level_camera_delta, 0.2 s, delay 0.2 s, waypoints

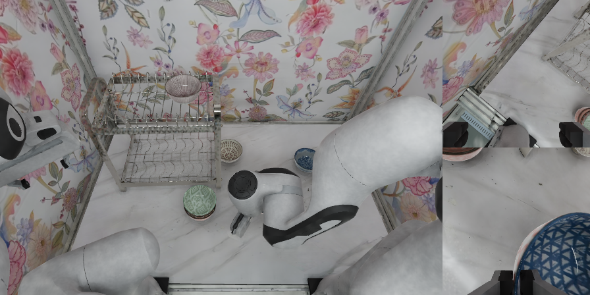R 109 758 367, 21 95 24, 54 -32 78, 6. L -415 494 330, 0 100 0, 77 0 64, 78. Camera 880, 0 77 64, 100 0 0

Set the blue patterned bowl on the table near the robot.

R468502449501503498494 L500500500500499500500
